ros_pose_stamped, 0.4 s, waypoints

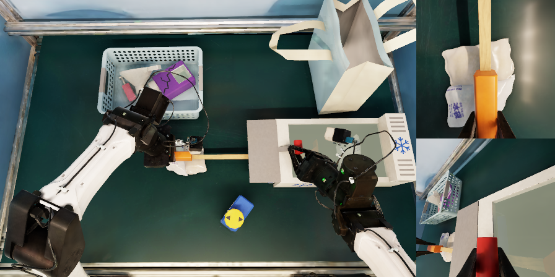R 342 -220 106, 74 45 -50, 0 -75 -67, 20. L 345 106 61, -5 -30 -95, -100 1 4, 22. Camera 150 -1 853, 29 1 -96, 0 -100 -1
right_pose: {position: {x: 0.3422, y: -0.2198, z: 0.1056}, orientation: {x: -0.854, y: 0.145, z: -0.379, w: 0.325}}
right_gripper: {position: 0.0198}
left_pose: {position: {x: 0.3446, y: 0.1065, z: 0.0606}, orientation: {x: 0.696, y: -0.701, z: 0.093, w: 0.125}}
left_gripper: {position: 0.0219}

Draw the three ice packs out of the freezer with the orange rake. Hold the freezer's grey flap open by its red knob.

right_pose: {position: {x: 0.3469, y: -0.2287, z: 0.1113}, orientation: {x: -0.843, y: 0.165, z: -0.392, w: 0.329}}
right_gripper: {position: 0.0000}
left_pose: {position: {x: 0.3495, y: 0.0674, z: 0.0607}, orientation: {x: 0.697, y: -0.698, z: 0.111, w: 0.121}}
left_gripper: {position: 0.0000}
